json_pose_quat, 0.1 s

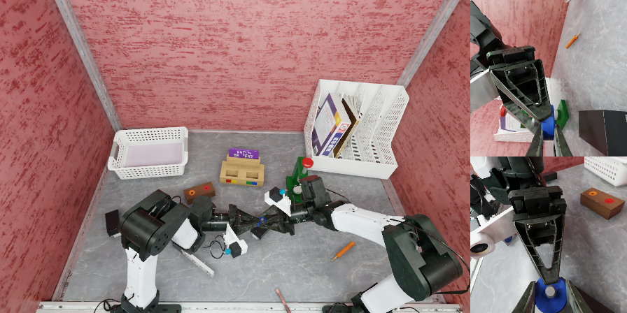R 255 -38 109, -1 90 -45, 97 -10 -21, 33. L 255 -11 102, 7 -99 -9, -21 7 -98, 11. Camera -128 71 884, 64 -2 -77, 0 -100 2
{"right": {"position": [0.255, -0.038, 0.109], "rotation": [0.415, -0.667, -0.527, -0.324], "gripper": 0.033}, "left": {"position": [0.255, -0.011, 0.102], "rotation": [0.046, 0.098, -0.730, 0.674], "gripper": 0.011}}

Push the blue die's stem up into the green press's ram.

{"right": {"position": [0.255, -0.037, 0.109], "rotation": [0.416, -0.666, -0.528, -0.323], "gripper": 0.050}, "left": {"position": [0.254, -0.011, 0.100], "rotation": [0.048, 0.102, -0.733, 0.671], "gripper": 0.000}}
